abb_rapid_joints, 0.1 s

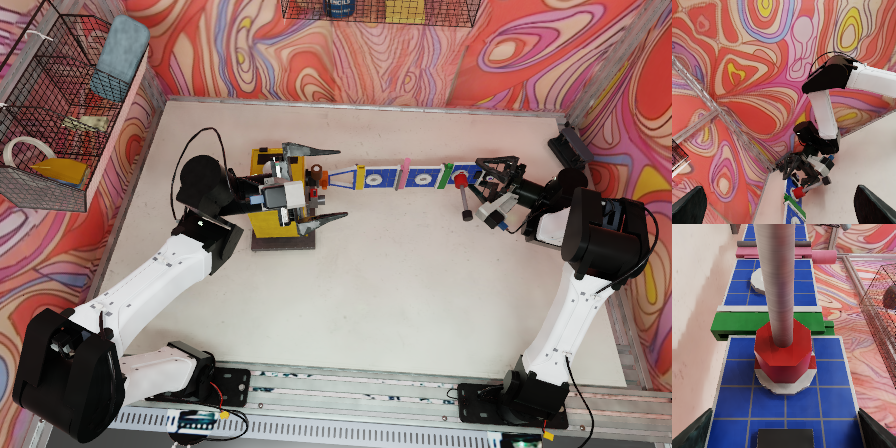R joints -14 132 62 74 -80 -86, 469 -254 109, 42 91 0, 0 0 100, 78. L joints -21 71 45 44 62 23, 257 47 349, 11 -98 14, -78 -17 -61, 91. Camera -87 24 853, 48 3 -88, 6 -100 0
T_ROB_R: MoveAbsJ [-14.4,131.6,62.2,73.7,-79.8,-85.8], vmax, fine, tool0;
T_ROB_R: g_MoveTo 77.5;
T_ROB_L: MoveAbsJ [-21.1,71.3,44.9,43.8,61.6,23.0], vmax, fine, tool0;
T_ROB_L: g_MoveTo 90.9;

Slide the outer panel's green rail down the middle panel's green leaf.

T_ROB_R: MoveAbsJ [-14.2,133.2,62.3,75.0,-79.8,-85.9], vmax, fine, tool0;
T_ROB_R: g_MoveTo 36.2;
T_ROB_L: g_MoveTo 91.2;
